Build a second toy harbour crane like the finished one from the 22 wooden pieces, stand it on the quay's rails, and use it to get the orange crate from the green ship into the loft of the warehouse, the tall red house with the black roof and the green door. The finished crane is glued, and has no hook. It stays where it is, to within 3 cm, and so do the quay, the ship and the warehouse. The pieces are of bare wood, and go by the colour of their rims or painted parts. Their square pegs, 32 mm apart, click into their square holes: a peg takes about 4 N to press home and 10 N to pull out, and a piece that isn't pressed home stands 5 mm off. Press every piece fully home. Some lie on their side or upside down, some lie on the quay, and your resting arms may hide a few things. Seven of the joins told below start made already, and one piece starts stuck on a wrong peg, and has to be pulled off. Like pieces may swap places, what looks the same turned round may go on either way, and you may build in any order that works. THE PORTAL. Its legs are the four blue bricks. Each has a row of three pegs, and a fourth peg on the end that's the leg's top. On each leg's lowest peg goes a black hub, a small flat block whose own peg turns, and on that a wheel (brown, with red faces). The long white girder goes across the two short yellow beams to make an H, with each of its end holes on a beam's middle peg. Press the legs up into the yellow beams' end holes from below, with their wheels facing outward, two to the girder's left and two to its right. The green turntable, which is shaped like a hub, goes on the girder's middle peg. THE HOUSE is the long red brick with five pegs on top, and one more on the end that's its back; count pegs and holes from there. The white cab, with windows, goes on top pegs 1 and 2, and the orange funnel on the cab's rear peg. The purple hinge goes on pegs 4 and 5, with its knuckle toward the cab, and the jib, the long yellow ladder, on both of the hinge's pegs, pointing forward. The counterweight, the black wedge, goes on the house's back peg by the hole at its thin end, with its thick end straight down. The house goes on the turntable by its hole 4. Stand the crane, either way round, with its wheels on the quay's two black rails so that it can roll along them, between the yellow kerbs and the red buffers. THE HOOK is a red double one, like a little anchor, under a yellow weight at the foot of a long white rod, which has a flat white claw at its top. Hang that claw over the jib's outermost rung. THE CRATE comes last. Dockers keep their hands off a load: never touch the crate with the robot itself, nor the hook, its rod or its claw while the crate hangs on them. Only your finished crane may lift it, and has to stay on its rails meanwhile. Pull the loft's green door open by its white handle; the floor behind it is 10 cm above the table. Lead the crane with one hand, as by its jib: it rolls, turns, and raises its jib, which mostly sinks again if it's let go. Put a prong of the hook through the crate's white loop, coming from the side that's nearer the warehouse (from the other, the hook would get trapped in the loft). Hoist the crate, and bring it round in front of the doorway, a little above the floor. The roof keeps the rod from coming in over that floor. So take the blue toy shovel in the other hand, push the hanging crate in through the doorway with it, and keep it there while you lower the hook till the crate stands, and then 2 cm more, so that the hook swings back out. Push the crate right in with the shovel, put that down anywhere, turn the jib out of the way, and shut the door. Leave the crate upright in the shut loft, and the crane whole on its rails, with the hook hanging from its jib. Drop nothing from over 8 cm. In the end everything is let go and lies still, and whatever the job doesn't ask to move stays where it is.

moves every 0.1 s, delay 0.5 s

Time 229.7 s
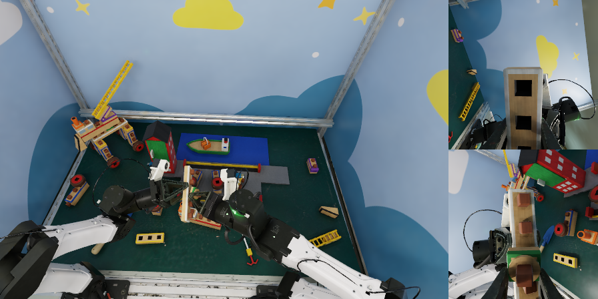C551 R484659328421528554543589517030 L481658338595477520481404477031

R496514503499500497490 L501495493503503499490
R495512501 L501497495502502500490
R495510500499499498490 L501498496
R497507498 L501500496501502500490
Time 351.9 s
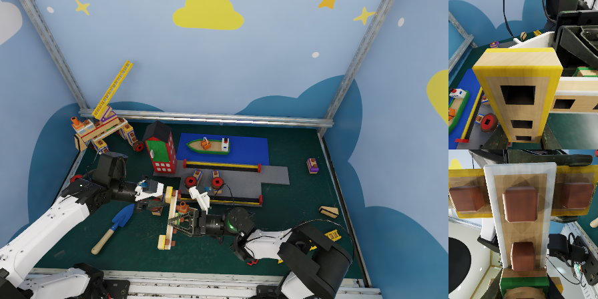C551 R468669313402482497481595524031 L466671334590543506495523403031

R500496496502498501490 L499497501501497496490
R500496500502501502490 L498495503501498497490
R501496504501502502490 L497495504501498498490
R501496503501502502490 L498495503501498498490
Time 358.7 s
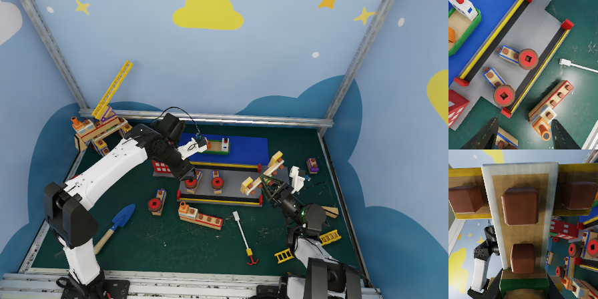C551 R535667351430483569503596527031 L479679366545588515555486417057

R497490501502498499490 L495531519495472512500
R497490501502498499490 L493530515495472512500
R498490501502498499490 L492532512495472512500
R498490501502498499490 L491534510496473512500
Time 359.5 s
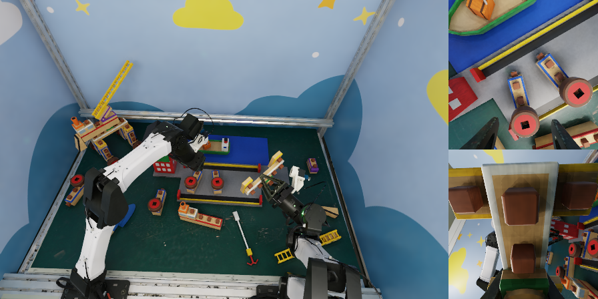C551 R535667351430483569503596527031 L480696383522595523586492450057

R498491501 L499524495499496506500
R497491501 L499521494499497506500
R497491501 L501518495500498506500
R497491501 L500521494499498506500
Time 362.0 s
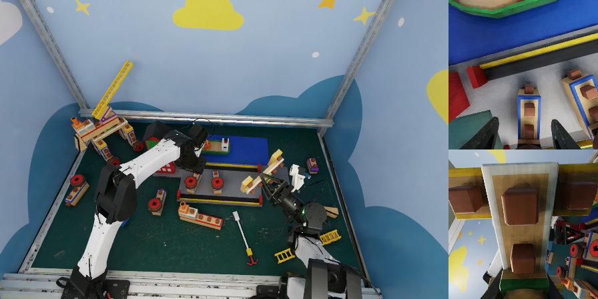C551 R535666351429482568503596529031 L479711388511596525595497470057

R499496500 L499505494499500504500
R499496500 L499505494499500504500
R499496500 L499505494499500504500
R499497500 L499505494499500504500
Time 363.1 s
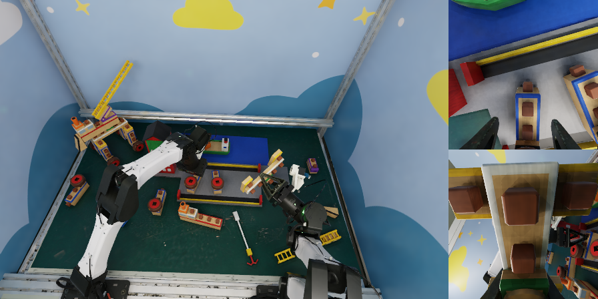C551 R535666351429482568503596529031 L479713387509596525595499470057

R499497501 L499501499
R499497500
R499497500
R499497501 L500509500
R498497500 L502516501500501500500
R499497500 L502516501
R499497501 L502519502
R499497501 L503517504
R499497500 L504515505
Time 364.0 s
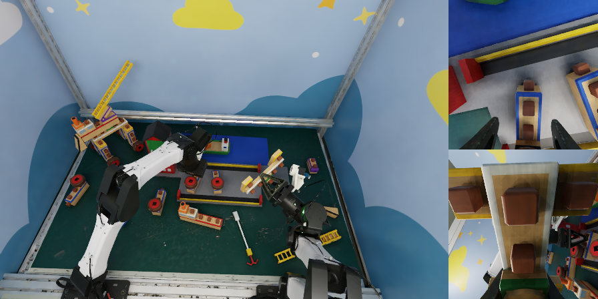C551 R535666351429482568503596529031 L478714386507597524596500471057

R499497501 L503514505
R499497501 L503513504
R499497500 L502512503
R499497501 L502512503
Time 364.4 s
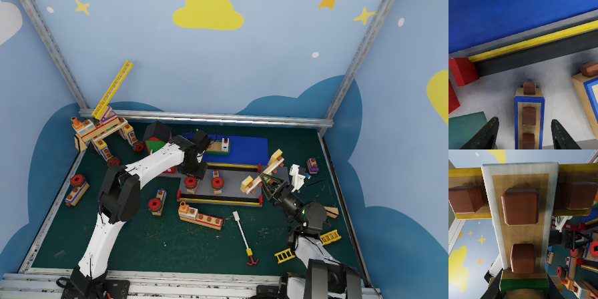C551 R535666351429482568503596529031 L478718386506597523596501471057

R499497501 L501513503
R499497501 L501511503
R500497501 L500508502
R499497501 L500506501
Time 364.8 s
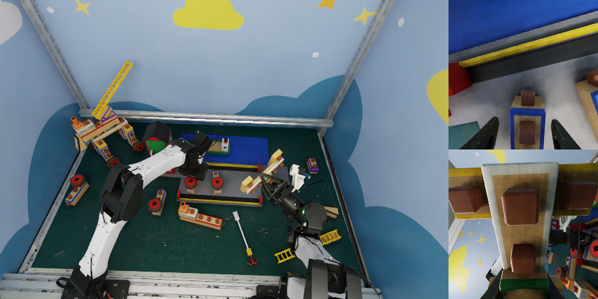C551 R535666351429482568503596529031 L479721387507597523596500471057

R499497501 L500506501
R499497500 L500506501
R499497501 L499506500
R499497501 L499506500
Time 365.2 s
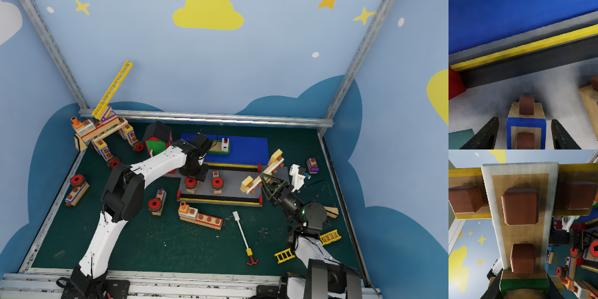C551 R535666351429482568503596529031 L479723388507597524596500471057

R499497500 L499506500
R499497501 L499506500
R499497501 L499506500
R499497501 L499506500
R500497501 L499505499
R499497501 L498505498
R499497500 L498505498
R499497501 L497507498497502501500
R499497501 L496510497496502501500
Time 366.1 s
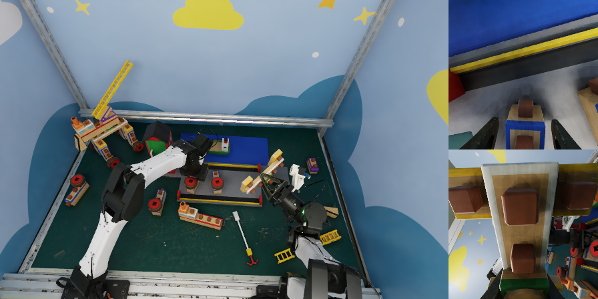C551 R535666351429482568503596529031 L480723388508597525596500471057

R499497501 L497510496496502501500
R499497501 L498509495497502501500
R500497501 L499507496497501501500
R499497501 L500505497498501501500
R499497501 L499505497498501501460
R499497501 L499505497498501501460
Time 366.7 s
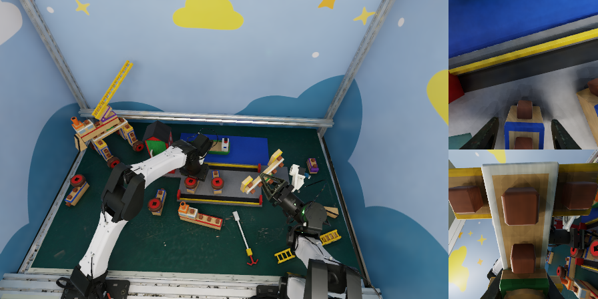C551 R535666351429482568503596529031 L480724388508597525595500470057

R499497501 L496506497498500502461
R499497501 L495508493496500502469
R499497501 L495508493496500502469
R500497501 L495508493496500502469
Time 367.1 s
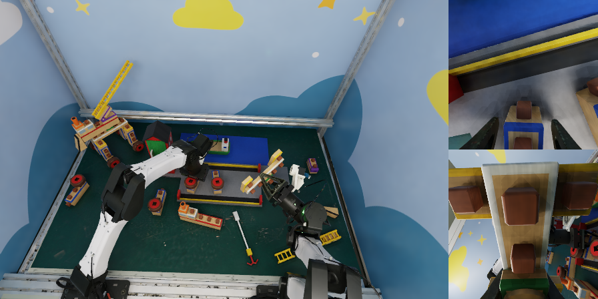C551 R535666351429482568503596529031 L481723388509596525595499470048

R499497501 L495508493496500502490
R499497501 L495508493496500502490
R499497500 L495508493496500502490
R499497501 L496508493496500502490
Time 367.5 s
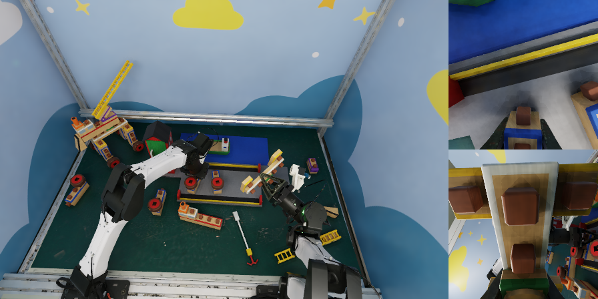C551 R535666351429482568503596529031 L481723389510596527595499469031

R499497501 L496508493496500502490
R499497501 L497507494497500502490
R499497501 L497507494497500502490
R499497501 L497507494497500502490
R499497501 L496507494497500502490
R500497501 L496507494497500502490
R499497501 L496507495497500502490
R499497500 L496507494497500502490
R499498500 L496507494497500502490
L496507494497500502490
R500498500 L496507494497500502490
R500498500 L496507494497500502490
R499498500 L496507494497500502490
R499498500 L496495494497500502490
R499498500 L496483494497500502490
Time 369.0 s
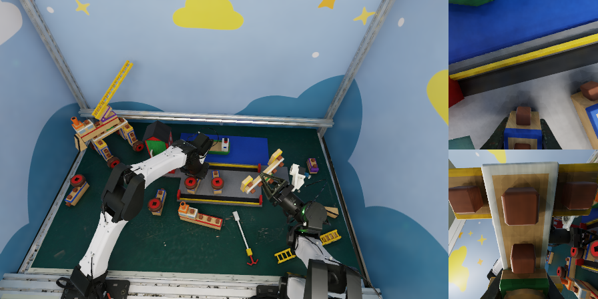C551 R535665351429482568503596529031 L481723389510596527595499469031

R499498500 L497468492498502502490
R499498500 L501452495501503501490
R499498500 L505441499505504499490
R501496499499502501490 L507432500510506497490
R502495498497505502490 L507428496512508498490
R503494497496507502490 L507422492514509498490
R503498499496507502490 L508426498515507496490
R498504496492508501490 L506422498517507495490
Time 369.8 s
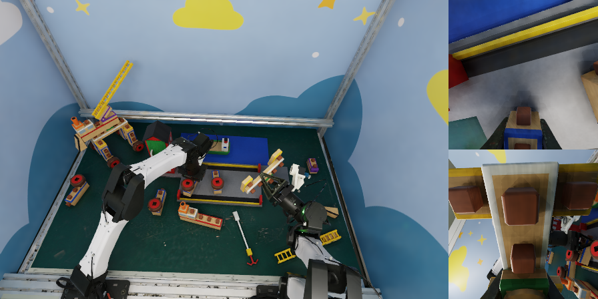C551 R535665351429482568503596529031 L478721385504598518595502469031

R492508493488509501490 L502421495518507495490
R488507487487510500490 L500420491519507496490
R481512488487505497490 L497419485519507496490
R477522494486501494490 L495420484519506497490
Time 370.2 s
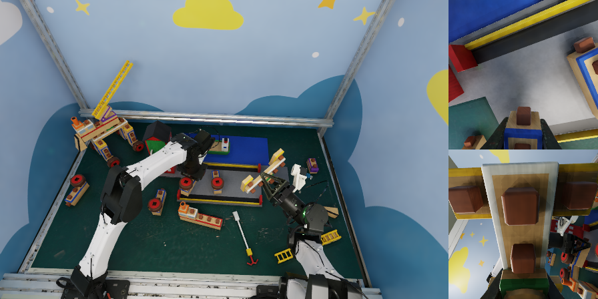C551 R535662349431481569503595530031 L478713381501598518593506463031

R472522496488497492490 L492424483519505497490
R470521497491494490490 L487429483518503497490
R469515496495492490490 L483433481518501497490
R469509496499491491490 L480434481518500496490
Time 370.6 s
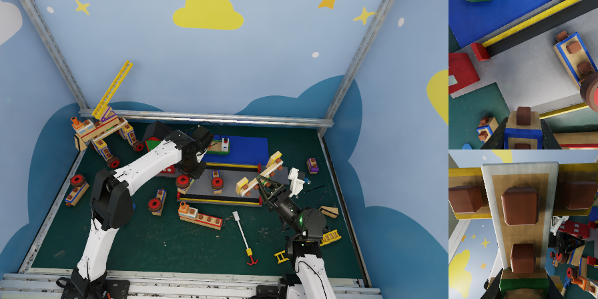C551 R529658343433481572503596528031 L477701376502597524590509457031

R468506496501490491490 L476438481516498496490
R467505496502489491490 L472442481515496495490
R467501497504488492490 L470448481514495495490
R467501498505488492490 L465457480511492494490
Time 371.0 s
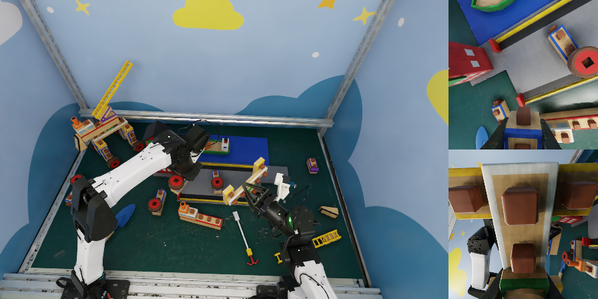C551 R519664340427494568507598516031 L474688369502595532587514454031

R466501498505487492490 L462463482509490493490
R465501498505487492490 L461467483508489492490
R464500499505486492490 L459474487507486491490
R463502499504485492490 L459479488505485490490
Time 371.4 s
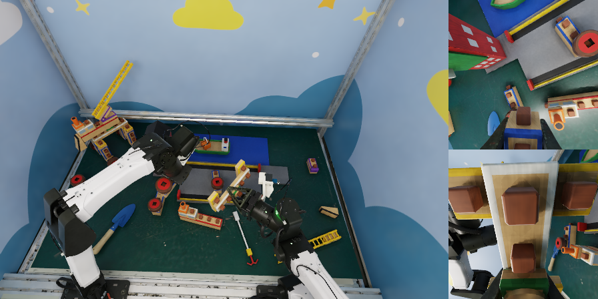C551 R508668339419504558514598513031 L466678361500593538587518454031

R464503499503485492490 L461483488504485490490
R461505499503484491490 L463488489502484489490
R459507500502483490490 L465492489502483488490
R464507500502484492490 L472491492503485488490
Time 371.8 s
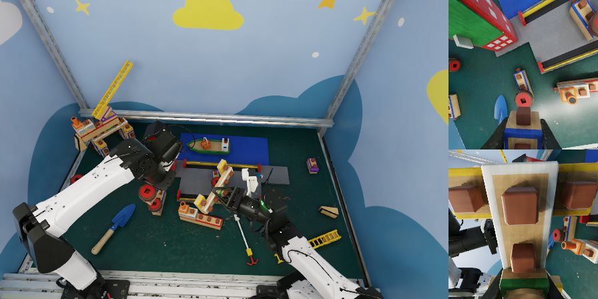C551 R497670339413511547520597515031 L454675353497593537590519460031

R468508500501485492490 L473493493502484488490
R471508499500486492490 L473495495502483487490
R477505497500488494490 L480493498504486489490
R487503494500491496490 L484492498505487490490
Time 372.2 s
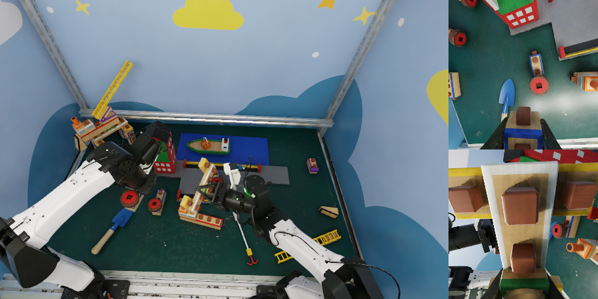C551 R486672341408519535527595518031 L439677349493595531595516474031

R495503492500494498490 L487490500506488490490
R497502493500495499490 L494487500508496491490
R497499494501496500490 L501483502510504493490
R497498494501496500490 L513478502512515494490
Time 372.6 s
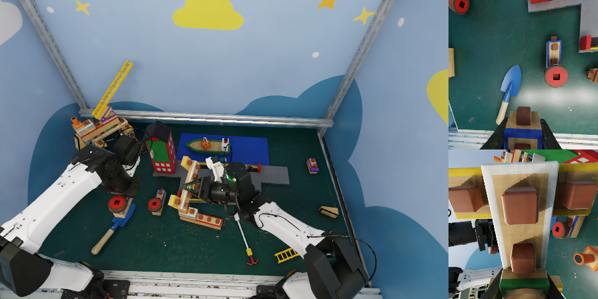C551 R476674344407527524532592521031 L428682345493597522599509490031

R496498494501496501490 L517476502513522494490
R496498495501496501490 L519476501514526495490
R496497495501496501490 L520477500514529495490
R497498495501496501490 L521476500515530495490
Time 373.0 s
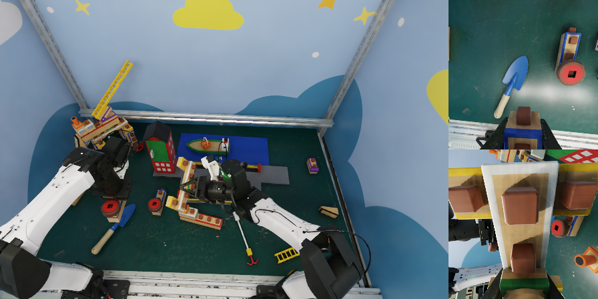C551 R474676344407530521534592521031 L422686343495599516600505500031

R497497495501496501490 L521476500515530495490
R497497495501496501490 L522476501516531495490
R496498495501496501490 L522476501516531495490
R496497495501496501490 L522476501516531495490
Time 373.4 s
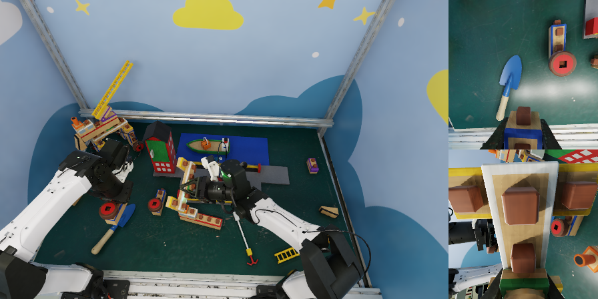C551 R474676344407530520534592521031 L425685341500598518598503482031

R497497495501496501490 L522475502517530495490
R497497495501496501490 L523475502517530495490
R497498495501496501490 L524475501517530495490
R497497495501496501490 L525475501518530495490
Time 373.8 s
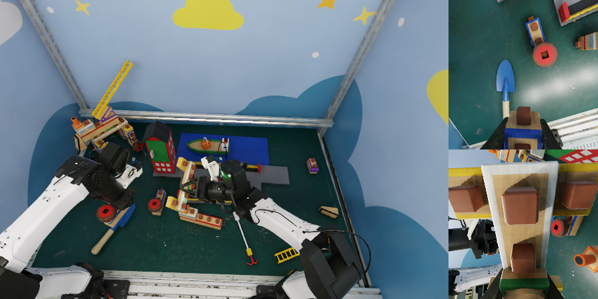C551 R474676344407530520534592521031 L429683338507598520590503455031

R497497495501496501490 L525475501518530494490
R496497495501496501490 L525474501518530494490
R497497495501496501490 L525473502518530493490
R497497495501496501490 L527473502519531493490
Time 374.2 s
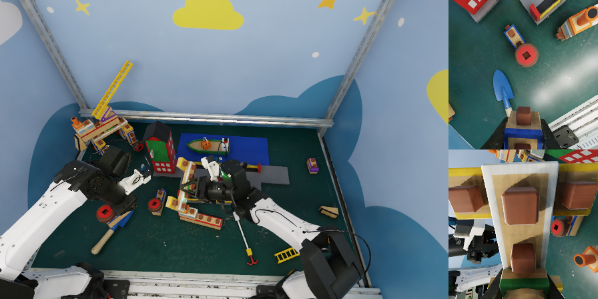C551 R474676344407530520534592521031 L434682335513597521574505432031

R497497495501496501490 L528472502519530492490
R497497495501496501490 L530472502519529492490
R497498495501496501490 L529472503518526492490
R497498496501497501490 L527472504516522491490
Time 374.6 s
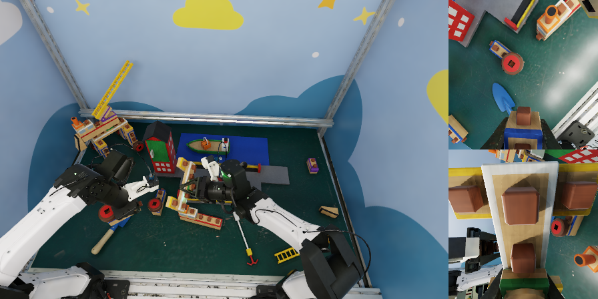C551 R474676344407530520534592521031 L439682332519596521552508415031

R497498497 L524473506515515491490
R497498498 L523473508513510491490
R498498498 L523473509512507490490
R498498499 L522473511512506490490
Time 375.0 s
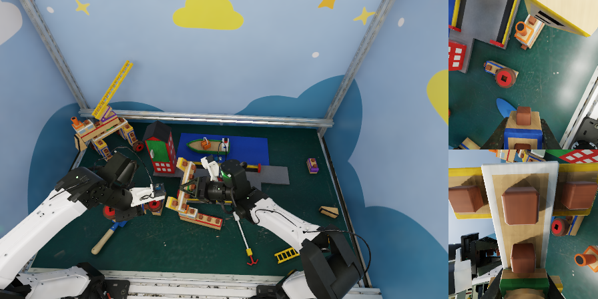C551 R474676344407530520534592521031 L444681330526594521527514405031

R498498499 L522471512512505490490
R498498499 L521470512512504490490
R498498499 L519469512512503490490
R498498499 L516469512512502490490
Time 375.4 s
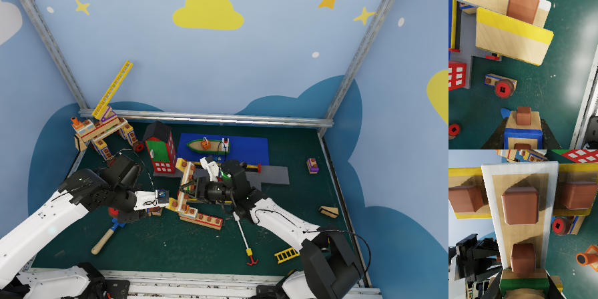C551 R474676343406530519533592522031 L448680329529594520513516402031

R498498499 L514469512512502490490
R498499499 L513469512512501490490
L513470512512501490490
L513470512512501490490
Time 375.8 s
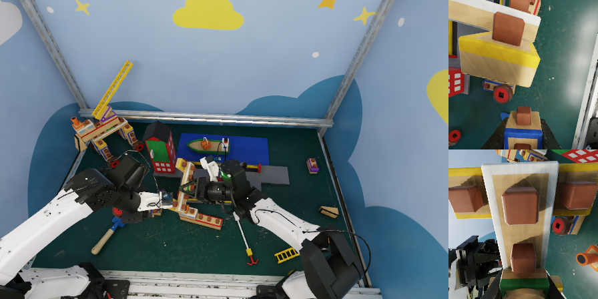C551 R474676343406530519533592522031 L451681328529594518509516402031

L513470512512501490490
L512470512512501490490
L512470512512501490490
L512470512512501490490
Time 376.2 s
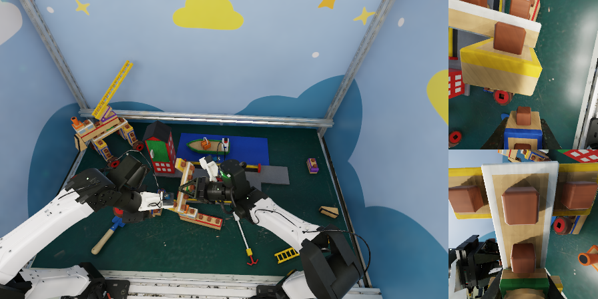C551 R473675343406529518533592522031 L452681328530594518508516402031

L512470512512501490490
L512470512512501490490
L511472510511501491490
L508479506508501493490
L505488502504501496490
L503495501
L503496500
L503496500
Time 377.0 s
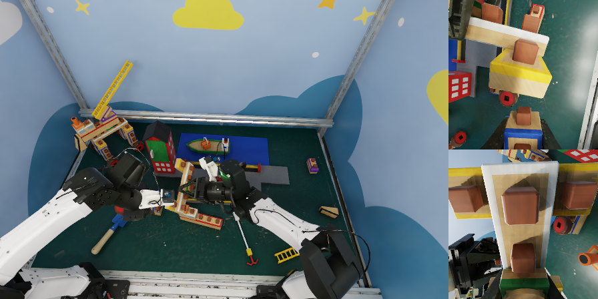C551 R473675343406529518533592522031 L453678330533591523509521403031

L503496500
L503496500
L503496500
L503496500
L502497501
L502498500
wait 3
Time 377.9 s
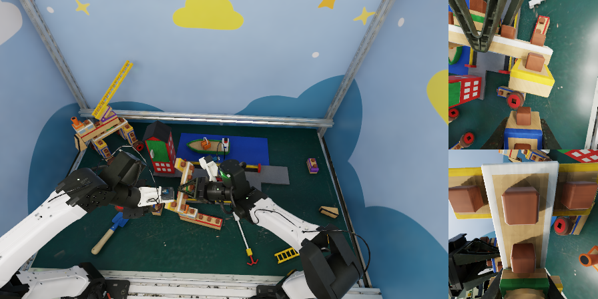C551 R473675343406529518533592523031 L454674331537589527509525404031

hold
L503502501
L506503502
L508505503
L508507504499499501490
L507509505498498502490
L506509505497497503490
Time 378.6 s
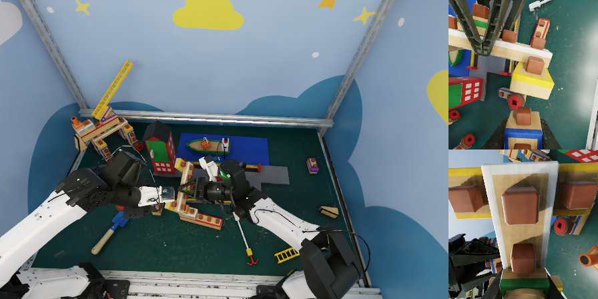C551 R473675343406529518533592523031 L455674331538589527509525404031

L505507505498497503490
L503504505499497502490
L501503505500497502490
L499504505500496502490
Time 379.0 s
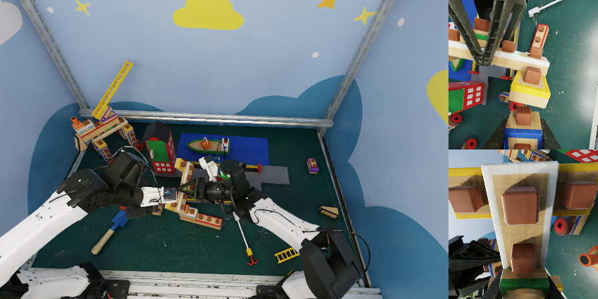C551 R473675343406529518533592523031 L457673331540588527507526404031

L499504504499497502490
L499504504499497502490
L498504504499497502490
L498504504499497502490
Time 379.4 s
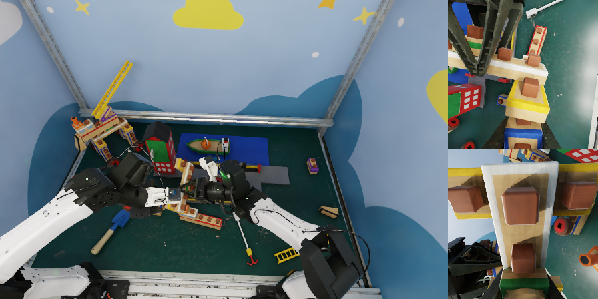C551 R473675343406529518533592523031 L460674331539588525507525403031

L498504504499497502490
L498504504499497502490
L498504504499497502490
L498504504499497502490
L498503503
L498502502
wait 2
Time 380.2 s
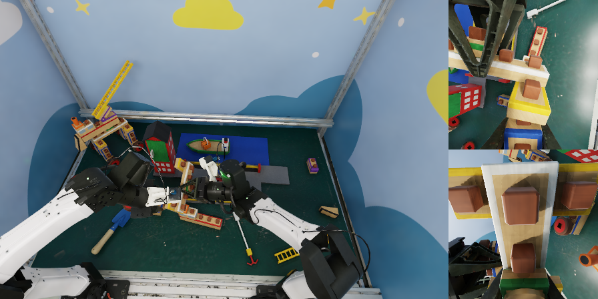C551 R473675343406529518533592523031 L460674331539588526507525403031

L501500501
L503500501500499502490
L505500501
L506501500
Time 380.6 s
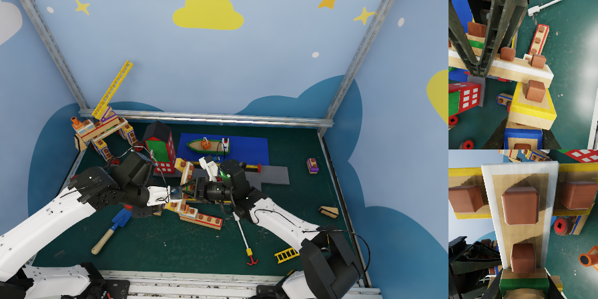C551 R473675343406529518533592523031 L460675332537589526509524403031

L503501499
L503501499
L503501499
L503501499
R500500501 L503500497
R501501502500501500490 L502500495
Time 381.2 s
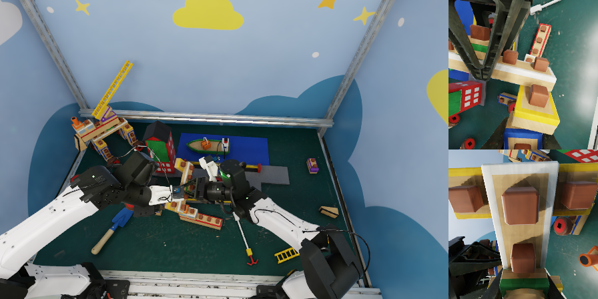C551 R473675343406529518533592523031 L461675333535590527509525404031

R501502503500502499490 L502499493
R502502504 L501498491498502499490
R502503505500503499490 L501498489498502498490
R503504506499503499490 L500497488498503498490
R503504506499504499490 L500497488497503498490
R503505507499504498490 L499497488497503498490
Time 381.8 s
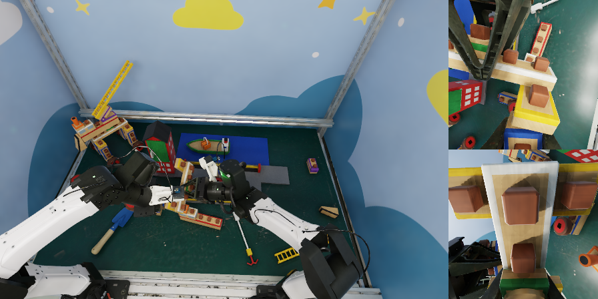C551 R473675343406529518533592523031 L461675333535590527510525404031

R502504506499504498490 L499497489498502498490
R503504506499503499490 L499497490
R502504504 L501496492
R502503504 L504497493
